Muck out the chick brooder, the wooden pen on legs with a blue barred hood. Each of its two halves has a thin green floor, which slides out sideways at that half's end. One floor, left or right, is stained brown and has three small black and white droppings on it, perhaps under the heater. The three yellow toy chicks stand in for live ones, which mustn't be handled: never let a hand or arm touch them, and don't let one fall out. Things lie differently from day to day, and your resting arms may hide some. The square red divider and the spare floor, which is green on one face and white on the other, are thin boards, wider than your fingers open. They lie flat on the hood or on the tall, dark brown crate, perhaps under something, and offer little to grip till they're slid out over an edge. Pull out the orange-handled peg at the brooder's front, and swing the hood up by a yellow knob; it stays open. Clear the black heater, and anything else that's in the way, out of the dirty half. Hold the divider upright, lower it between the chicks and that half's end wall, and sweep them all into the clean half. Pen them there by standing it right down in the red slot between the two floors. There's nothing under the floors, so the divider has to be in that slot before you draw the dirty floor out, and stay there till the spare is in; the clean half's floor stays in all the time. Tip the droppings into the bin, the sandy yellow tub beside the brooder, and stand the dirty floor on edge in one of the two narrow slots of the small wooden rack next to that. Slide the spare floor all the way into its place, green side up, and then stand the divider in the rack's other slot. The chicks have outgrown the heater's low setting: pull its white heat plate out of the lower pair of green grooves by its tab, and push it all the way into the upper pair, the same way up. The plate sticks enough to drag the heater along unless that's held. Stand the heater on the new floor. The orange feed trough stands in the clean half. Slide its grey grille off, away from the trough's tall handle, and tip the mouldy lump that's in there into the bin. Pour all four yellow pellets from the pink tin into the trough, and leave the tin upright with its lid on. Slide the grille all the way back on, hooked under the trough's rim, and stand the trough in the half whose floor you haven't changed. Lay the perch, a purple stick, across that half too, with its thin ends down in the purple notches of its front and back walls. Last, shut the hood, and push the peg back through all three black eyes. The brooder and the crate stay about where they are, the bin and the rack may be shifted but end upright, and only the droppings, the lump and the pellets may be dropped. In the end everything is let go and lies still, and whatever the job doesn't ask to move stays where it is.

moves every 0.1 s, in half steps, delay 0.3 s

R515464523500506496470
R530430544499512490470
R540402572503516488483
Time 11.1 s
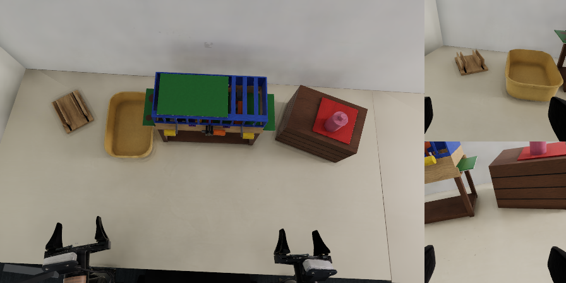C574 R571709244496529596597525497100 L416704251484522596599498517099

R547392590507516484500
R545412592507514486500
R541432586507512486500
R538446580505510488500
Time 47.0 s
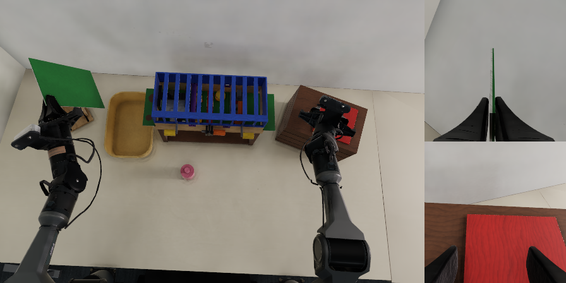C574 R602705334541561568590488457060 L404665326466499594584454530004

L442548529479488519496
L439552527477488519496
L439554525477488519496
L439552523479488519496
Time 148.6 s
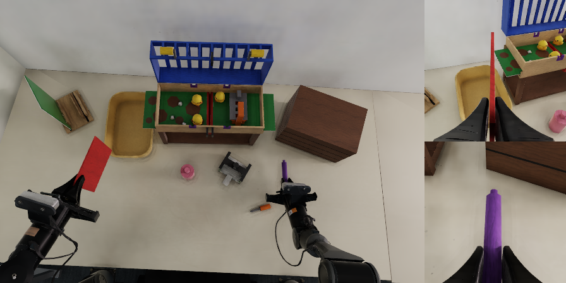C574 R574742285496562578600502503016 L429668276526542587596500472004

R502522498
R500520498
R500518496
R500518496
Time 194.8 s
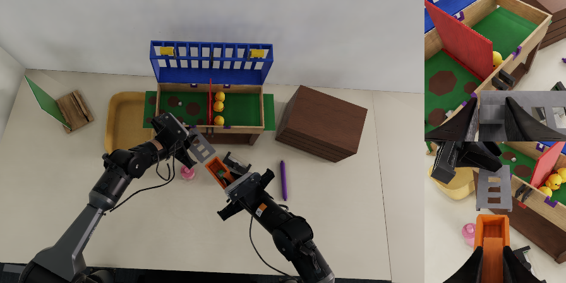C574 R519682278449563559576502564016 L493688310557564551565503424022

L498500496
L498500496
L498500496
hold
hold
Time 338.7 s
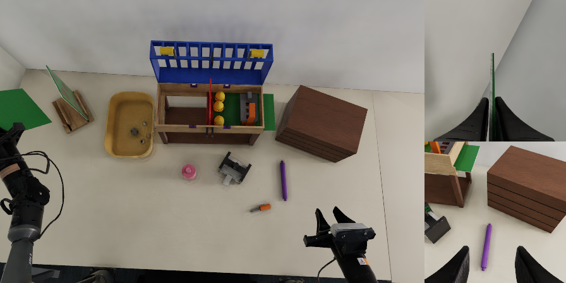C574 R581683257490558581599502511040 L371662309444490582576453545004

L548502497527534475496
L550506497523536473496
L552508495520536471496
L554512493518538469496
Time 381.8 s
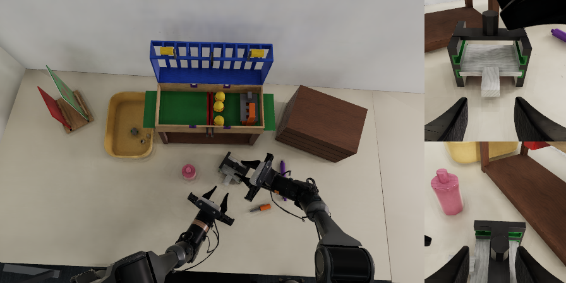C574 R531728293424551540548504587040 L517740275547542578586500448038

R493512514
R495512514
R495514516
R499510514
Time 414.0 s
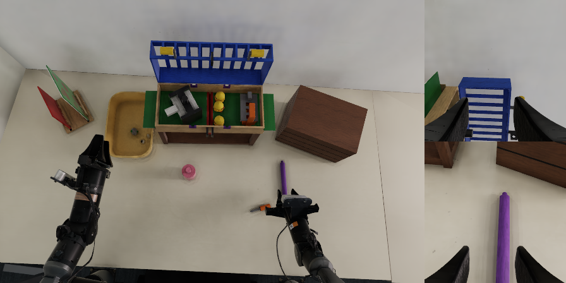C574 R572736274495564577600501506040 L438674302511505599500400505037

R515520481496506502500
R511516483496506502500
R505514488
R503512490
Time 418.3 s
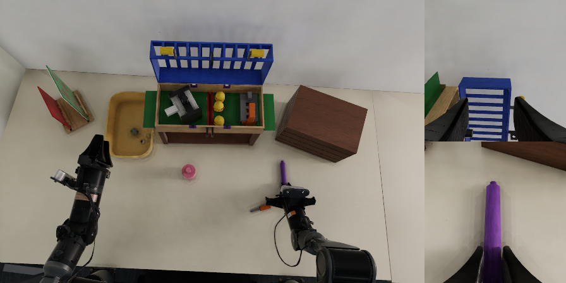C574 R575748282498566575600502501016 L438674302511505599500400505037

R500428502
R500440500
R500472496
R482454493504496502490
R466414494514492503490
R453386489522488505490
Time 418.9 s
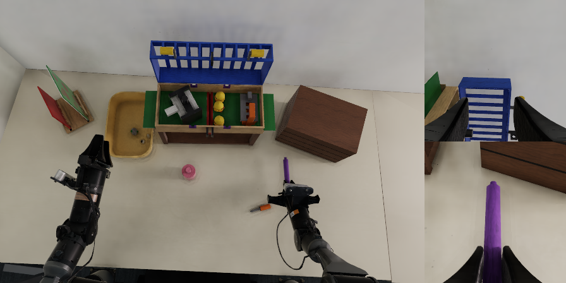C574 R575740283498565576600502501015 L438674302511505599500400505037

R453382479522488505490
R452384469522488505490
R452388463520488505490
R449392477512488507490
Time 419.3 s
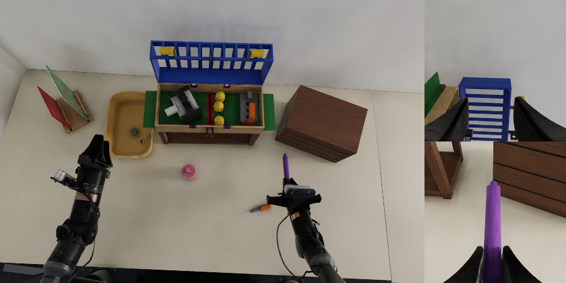C574 R569722283493554584600503506015 L438674302511505599500400505037

R446392493509488510490
R437398519499490510490
R432404538492490508490
R423418550484490507490
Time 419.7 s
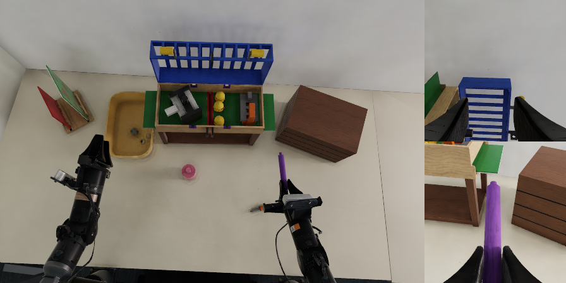C574 R562705279486545588599505513015 L438674302511505599500400505037

R419432558478492507490
R425454554476496503490
R434466548478498501490
R442472543478500499490
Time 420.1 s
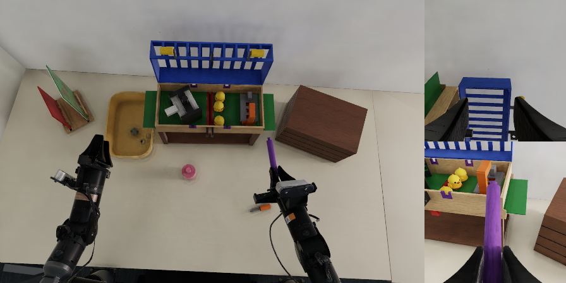C574 R549688287477545586597511520015 L438674302511505599500400505037

R447478549480502499490
R449484555480504497490
R451490557480506499490
R457504564480508497490
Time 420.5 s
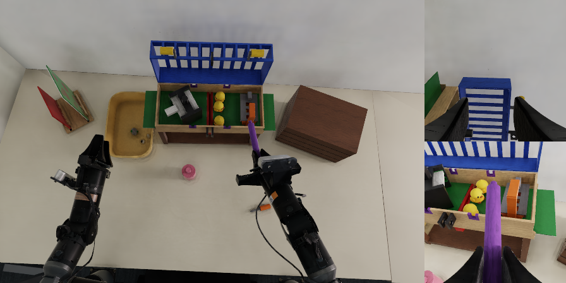C574 R537680296473554580596515522015 L438674302511505599500400505037

R466514570480510495490
R470522574482512495490
R478534573482514493490
R486542571484516493490
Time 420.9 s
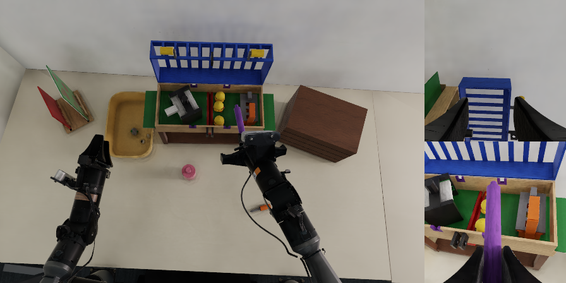C574 R527677306475561575597517519015 L438674302511505599500400505037

R492544567486516493490
R499534546490514495490
R500530536492512496490
R502528530492510496490
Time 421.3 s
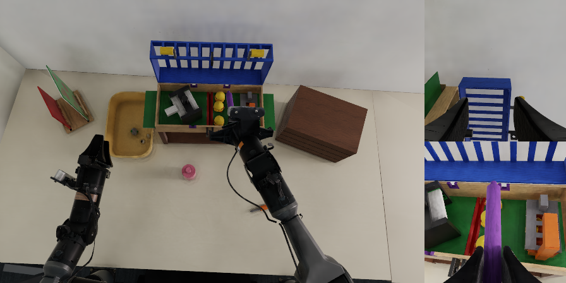C574 R522683320482569570598516510015 L438674302511505599500400505037

R502528530494510496490
R503528524494510494490
R505524520494508494490
R507518516496508496490
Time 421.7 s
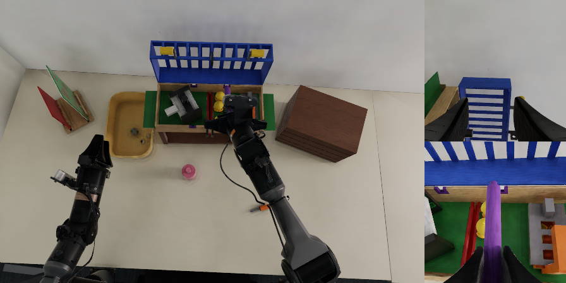C574 R520687326485571569599516505015 L438674302511505599500400505037

R507514512496506496490
R507514512496506496490
R507512512496506496490
R507514512496506496490
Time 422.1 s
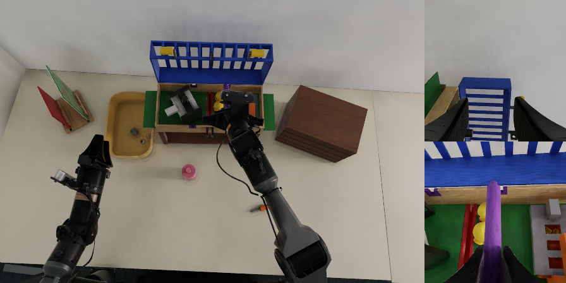C574 R520691329488573567599515501015 L438674302511505599500400505037

R506510508498506496490
R508506504
R510502499
R510502499
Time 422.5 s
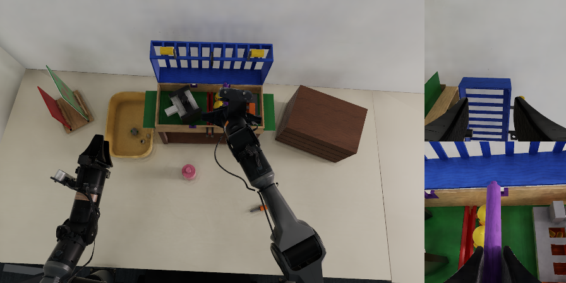C574 R519693331489574566599515500015 L438674302511505599500400505037

R508502500
R506502500
R506500500
hold
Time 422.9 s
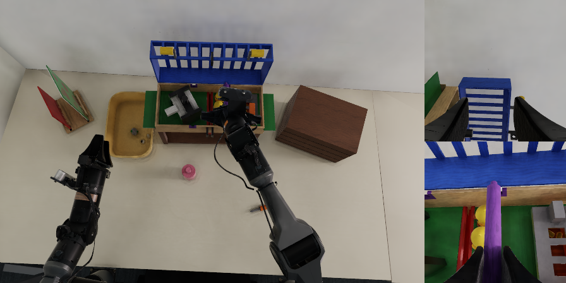C574 R519693331491574566599514499015 L438674302511505599500400505037

hold
hold
R500504500
R500510498
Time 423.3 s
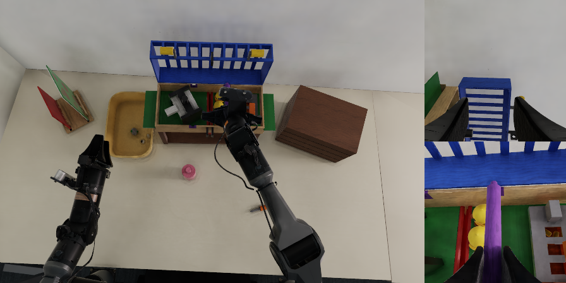C574 R520693331492575566599513498015 L438674302511505599500400505037

R500508498
R500508498
R498508500
R496514500
R496514502
R496514502
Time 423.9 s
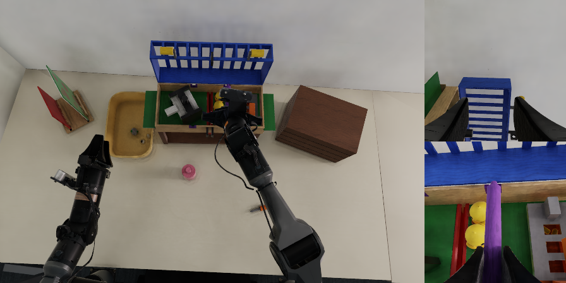C574 R521695331493575565599513497015 L438674302511505599500400505037

R496512502
R498514502502498502490
R498508502
hold
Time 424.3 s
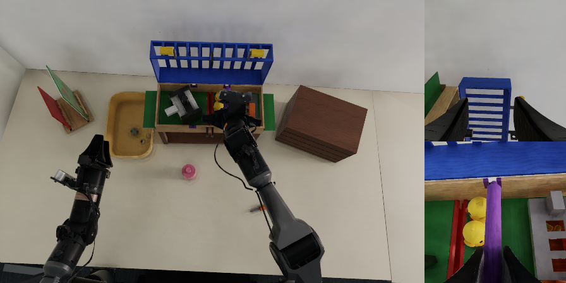C574 R520698331493576565599512497015 L438674302511505599500400505037

hold
R500496502
R498496502
R500496502
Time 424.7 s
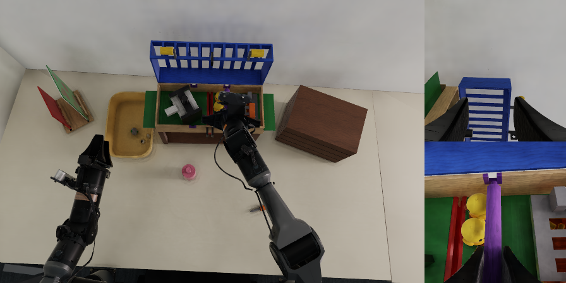C574 R520699331492576565599512497015 L438674302511505599500400505037

R500496502
R500496502
R500496502
R500496502
R500496502
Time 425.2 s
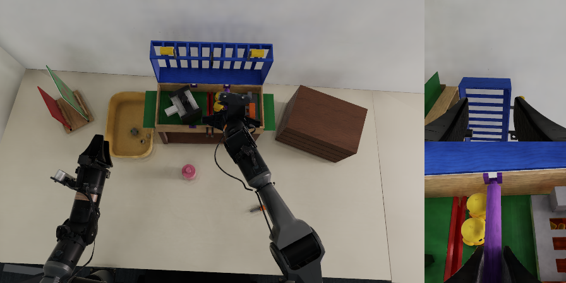C574 R520700331492576565599513498015 L438674302511505599500400505037

R500496502
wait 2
R498494502
R498490502
R498490500
R500490500
R498492506
R499492510
R499492512
R501496516
R501502514510498499490
R501508514518498499490
R501510514520498499490
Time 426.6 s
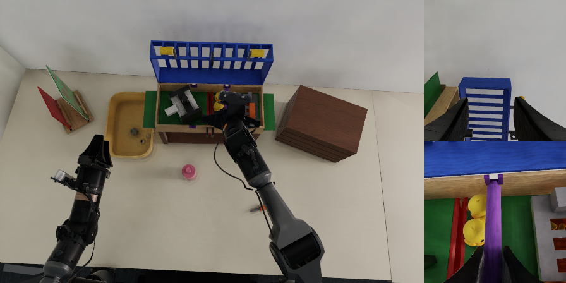C574 R520699331492576565599514497015 L438674302511505599500400505037

R499506514514498499490
R501508514508498498490
R501510510
R500512504
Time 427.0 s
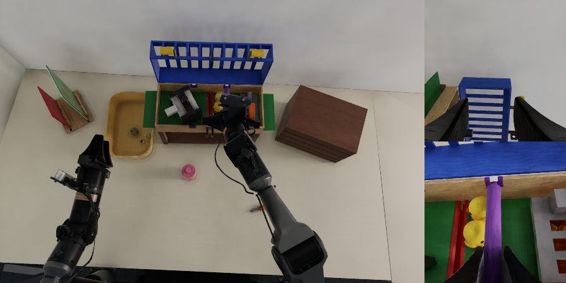C574 R520699331491571569599515498016 L438674302511505599500400505037

R500514504
R500512504
R500512504
R500512504
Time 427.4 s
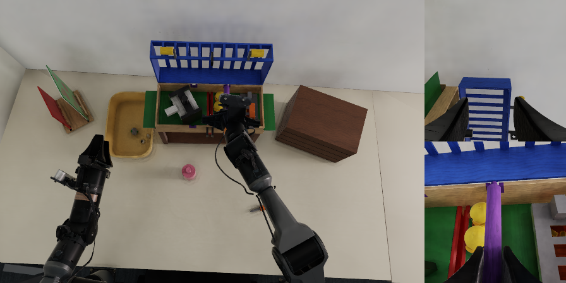C574 R520698332491570571599515498016 L438674302511505599500400505037

R500512504
R502512504
R502512504
R500512504
R500512504
R502508500496500498490
R502504496492500498490
R502504498488500497490
R502506498486500497490
R502508498490500499490
R502510498492500498490
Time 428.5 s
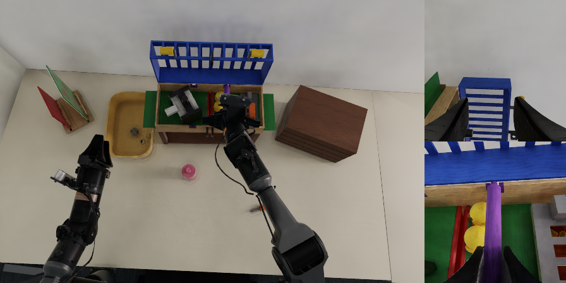C574 R520698332491570571599514499016 L438674302511505599500400505037

R500512502496500498490
R500512506
R500512506
R500512506
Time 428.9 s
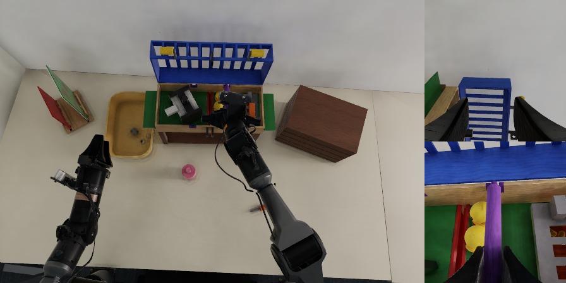C574 R520698332491572568599514498016 L438674302511505599500400505037

R502512506
R502512506
R500512506
R502512506
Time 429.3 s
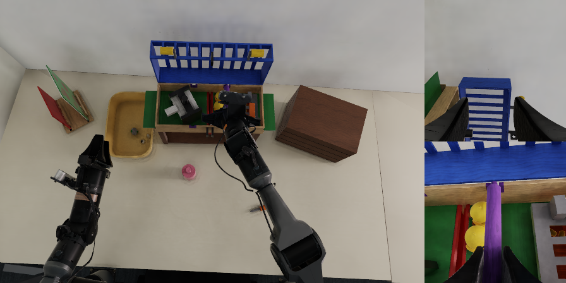C574 R520698332491573568599514498016 L438674302511505599500400505037

R502512506
R502512506
R502512506
R502512506
R502512506
R500512506
R500512506
R502512506
R502512506
R502510502
R502506498
R502504496
R502502492
R502502492
R502504494
R502506494
R502508494
R502512494
R500514496
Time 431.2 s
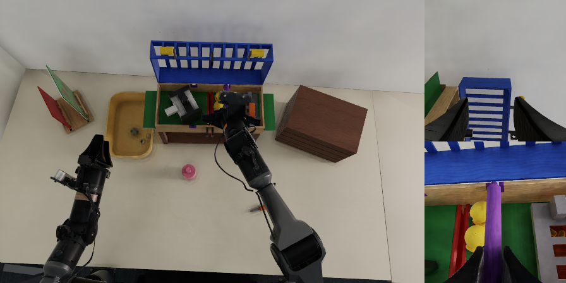C574 R520698332491573568599514498016 L438674302511505599500400505037

R500512496
R500510494
R500508492
R500508492
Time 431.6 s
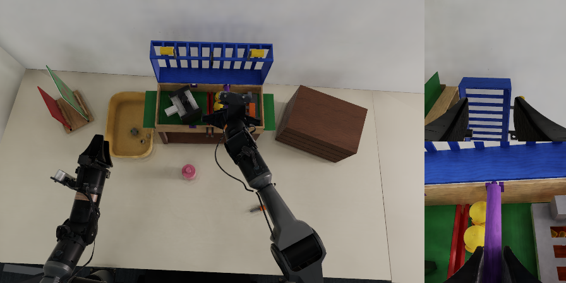C574 R520698332491572569599514499016 L438674302511505599500400505037

R500508492
R500508492
R500508492
R500508494
R500508494
R500506494
R500506496
R502504496
R502504498
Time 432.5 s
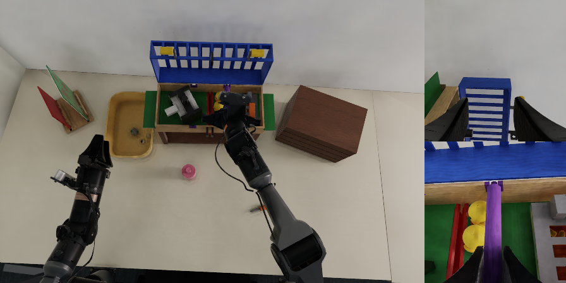C574 R520699332491572568599513499016 L438674302511505599500400505037

R502504498
R502504498
R502504498
R502504498
R502504498
R500506498502500500490
R500508498504500500490
R500512498506500500490
R498514500508500500490
R498514500510500499490
R498516500510500501490
R498514500506500502490
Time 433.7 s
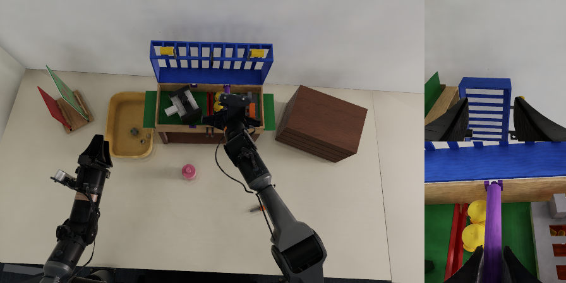C574 R520699332492571570599513499016 L438674302511505599500400505037

R498510500
R498508500
R498508500
R498510500
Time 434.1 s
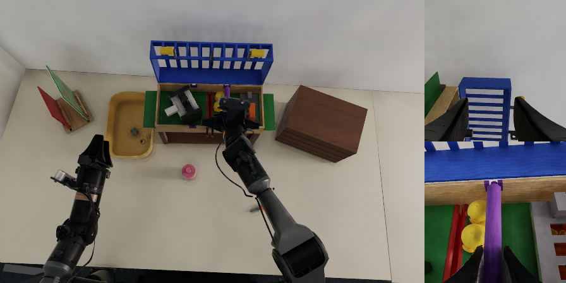C574 R520700332492568573599513499016 L438674302511505599500400505037

R496508500
R498508500
R498508500
R498506500
